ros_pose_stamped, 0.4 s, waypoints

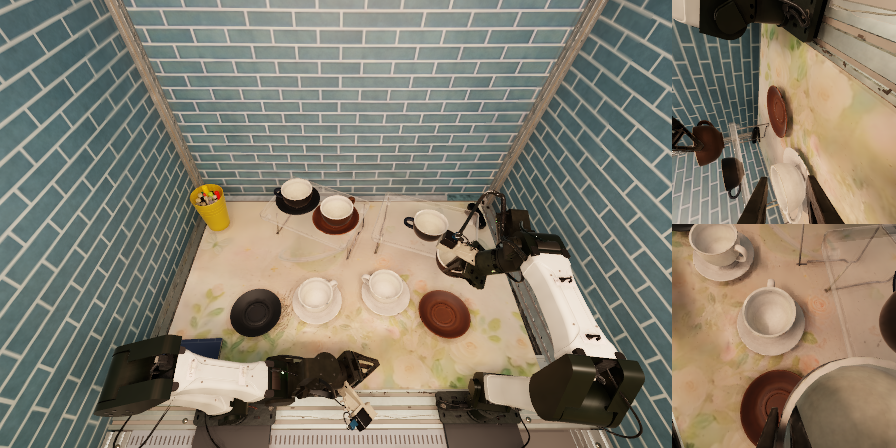R 275 -240 226, 31 53 -79, 88 -47 3, 11. L 69 -32 123, 28 -87 -41, -12 39 -91, 27. Camera -132 57 892, 65 -1 -76, -1 -100 0
right_pose: {position: {x: 0.2754, y: -0.2397, z: 0.2255}, orientation: {x: -0.807, y: -0.492, z: -0.289, w: 0.154}}
right_gripper: {position: 0.0111}
left_pose: {position: {x: 0.0695, y: -0.0323, z: 0.1229}, orientation: {x: -0.129, y: 0.830, z: -0.536, w: 0.084}}
left_gripper: {position: 0.0271}

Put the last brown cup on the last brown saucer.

right_pose: {position: {x: 0.2151, y: -0.2552, z: 0.1124}, orientation: {x: -0.724, y: -0.575, z: -0.319, w: 0.206}}
right_gripper: {position: 0.0000}
left_gripper: {position: 0.0277}
